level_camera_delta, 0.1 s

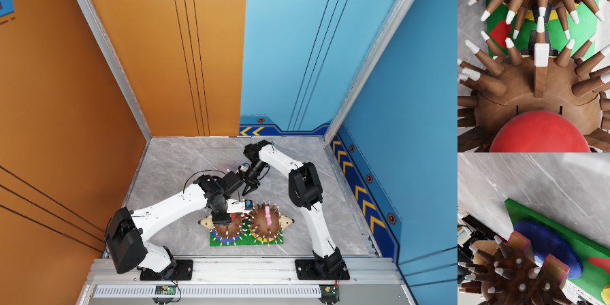R 44 778 421, -55 67 -50, 79 60 -7, 56. L -16 737 292, 20 98 3, 3 2 -100, 62. Camera 884, 0 76 65, 100 1 0

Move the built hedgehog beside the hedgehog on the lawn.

R500500500500500500501 L498500499500500500458
